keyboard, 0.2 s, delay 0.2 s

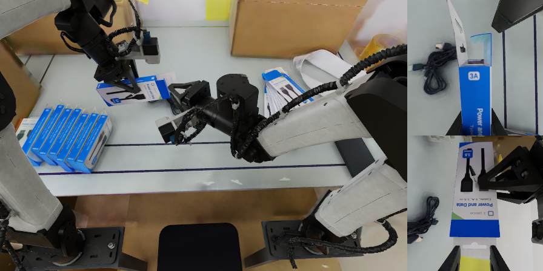R -62 397 384, -76 16 63, -16 -99 6, 32. L -162 399 410, 42 91 -2, 4 -4 -100, 22. Camera 554, 2 83 55, 100 -2 0

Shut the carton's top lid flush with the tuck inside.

R> a3 f1 w5 x1 L> x3
